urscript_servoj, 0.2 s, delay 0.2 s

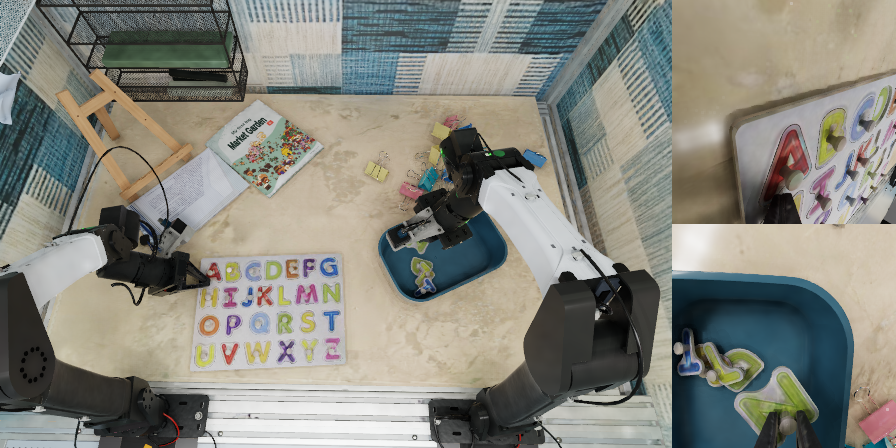R joints 10 103 81 -65 -17 -108, 325 -196 94, -3 30 -95, 89 45 11, 10. L joints 11 97 46 -45 39 9, 248 243 18, 3 -65 -76, 6 -76 65, 0. Camera 47 -41 791, 40 2 -92, 2 -100 -1
servoj([0.1715, 1.7996, 1.4080, -1.1399, -0.3020, -1.8770]) # right
rq_move(228) # right
servoj([0.1892, 1.6946, 0.8109, -0.7936, 0.6860, 0.1618]) # left
rq_move(255) # left

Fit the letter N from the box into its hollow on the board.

servoj([0.1945, 1.7216, 1.3830, -1.1212, -0.2823, -1.6603]) # right
rq_move(249) # right
servoj([0.1891, 1.7045, 0.7920, -0.7705, 0.6212, 0.1510]) # left
